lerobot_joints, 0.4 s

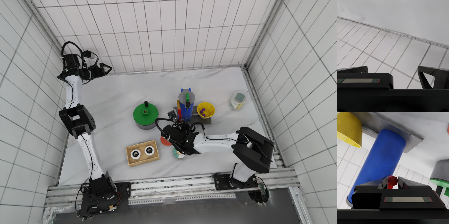R joints 60 94 47 -2 56 16, 300 -64 114, 90 -9 -43, -10 91 -41, 21. L joints 14 146 144 -46 45 0, 625 340 176, 63 -57 -52, 29 80 -53, 95. Camera -121 13 933, 50 -2 -86, -7 -100 -2
{"right_j1.pos": 59.9, "right_j2.pos": 93.9, "right_j3.pos": 46.6, "right_j4.pos": -1.9, "right_j5.pos": 55.9, "right_j6.pos": 16.4, "right_grip.pos": 22, "left_j1.pos": 14.4, "left_j2.pos": 145.6, "left_j3.pos": 143.6, "left_j4.pos": -45.9, "left_j5.pos": 45.0, "left_j6.pos": 0.0, "left_grip.pos": 100}

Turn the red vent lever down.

{"right_j1.pos": 60.0, "right_j2.pos": 94.1, "right_j3.pos": 47.0, "right_j4.pos": -2.5, "right_j5.pos": 54.9, "right_j6.pos": 16.8, "right_grip.pos": 22, "left_j1.pos": 14.4, "left_j2.pos": 145.6, "left_j3.pos": 143.6, "left_j4.pos": -45.9, "left_j5.pos": 45.0, "left_j6.pos": 0.0, "left_grip.pos": 100}
